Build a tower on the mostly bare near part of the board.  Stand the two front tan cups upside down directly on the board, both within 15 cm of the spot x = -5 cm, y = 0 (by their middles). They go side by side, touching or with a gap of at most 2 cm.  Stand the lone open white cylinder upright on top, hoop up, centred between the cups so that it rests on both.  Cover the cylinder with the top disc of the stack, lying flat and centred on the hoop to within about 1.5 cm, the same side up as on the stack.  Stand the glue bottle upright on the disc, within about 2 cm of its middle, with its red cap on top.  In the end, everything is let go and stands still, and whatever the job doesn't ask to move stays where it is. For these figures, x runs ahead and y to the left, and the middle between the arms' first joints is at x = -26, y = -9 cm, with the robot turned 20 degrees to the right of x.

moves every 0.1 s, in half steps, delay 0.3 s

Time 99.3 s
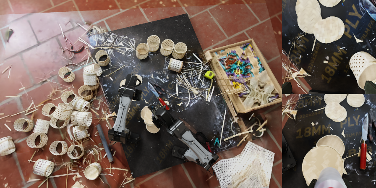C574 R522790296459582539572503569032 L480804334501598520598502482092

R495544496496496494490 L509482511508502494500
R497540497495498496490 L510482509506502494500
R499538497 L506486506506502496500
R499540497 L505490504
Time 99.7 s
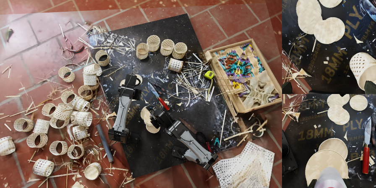C574 R519792297458582540571503570032 L481804334502598521598502482092

R501534496 L502496501
R501526496
R501518496
R501518496
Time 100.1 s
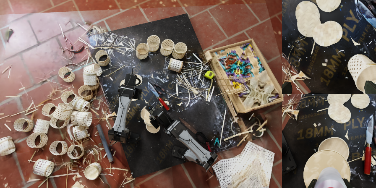C574 R519796297458582539571503570032 L482802335504597523598500482092

R502518494
R502516494
R501512496
R501504498
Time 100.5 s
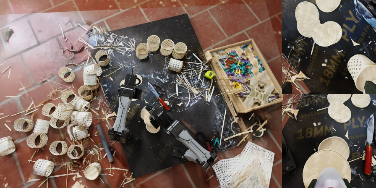C574 R519797297458582539571503570032 L482802335504597523598500481092

hold
hold
hold
hold
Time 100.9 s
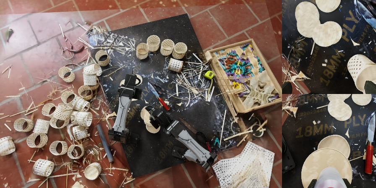C574 R519798297459583538571503570032 L482802335504597523598500481092

hold
R497506497
R492512493
R490518491
R492518491
R497516495
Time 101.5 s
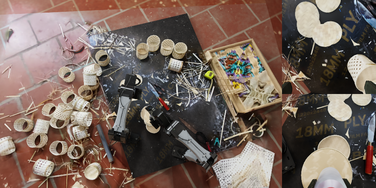C574 R519799296459583538571503571032 L482802335504597523598500481092

R499512497
R501508498
R501506498
R502502501501502498535
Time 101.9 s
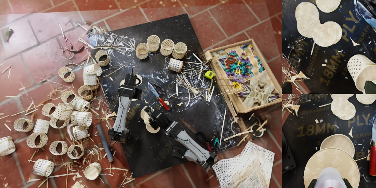C574 R518802295458583537570503571032 L482802335504597523598500481092

R502500501501502498535
R502500501501502498520
hold
hold
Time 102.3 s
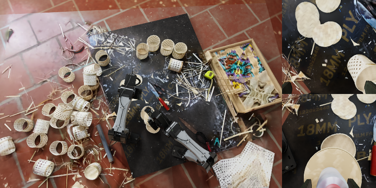C574 R518802295458583537570504571066 L482802335504597523598500481092

hold
R511482493
R518464483
R533440469
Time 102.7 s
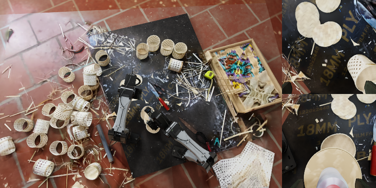C574 R518802295458583538570503571066 L482802335504597523598500481092

R540418462506500508500
R543424459508500509500
R537442464506500508500
R531462468
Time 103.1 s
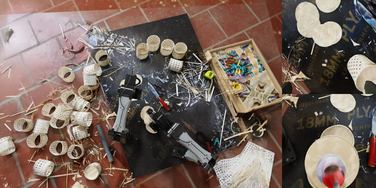C574 R524798289461585536571503571066 L482802335504597523598500481092

R525472476
R519474481
R511478487
R508480490
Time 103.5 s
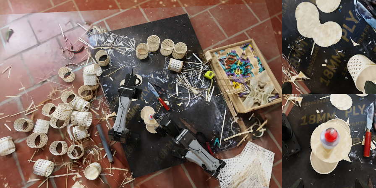C574 R530791283459583537571503571066 L482802335504597523598500481092

R509480490
R509480490
R509478490
R509480490
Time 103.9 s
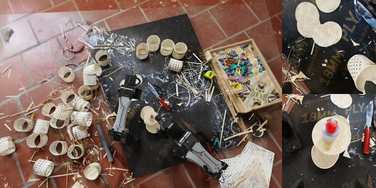C574 R532790281459583537570503571066 L482802335504597523598500481092

R509480490
R506482496
R503484499
R499488502
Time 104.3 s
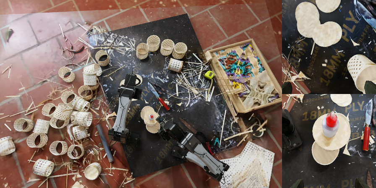C574 R534789279459583537570503571066 L482802335504597523598500481092

R499488502
R499488502
R499488502
R499492502
hold
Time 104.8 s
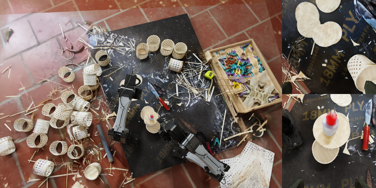C574 R535788278458583537570503571066 L482802335504597523598500481092

hold
hold
hold
hold
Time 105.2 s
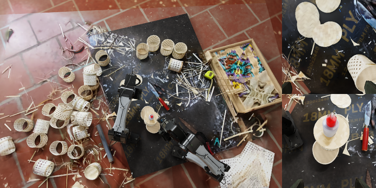C574 R534787278458582538570503571066 L482802335504597523598500481092

hold
hold
hold
hold
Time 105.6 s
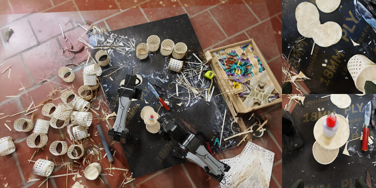C574 R534787278458582538570503571066 L482802335504597523598500481092

hold
hold
hold
hold
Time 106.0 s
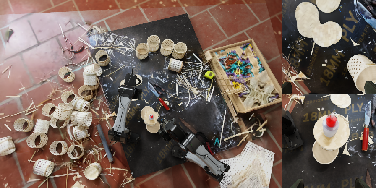C574 R534787279458582538570503571066 L482802335504597523598500481092

hold
hold
hold
hold
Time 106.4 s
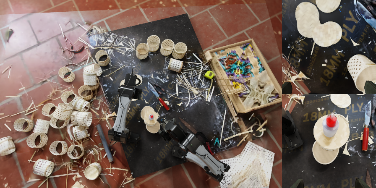C574 R534787279458583538570503571066 L482802335504597523598500481092

done
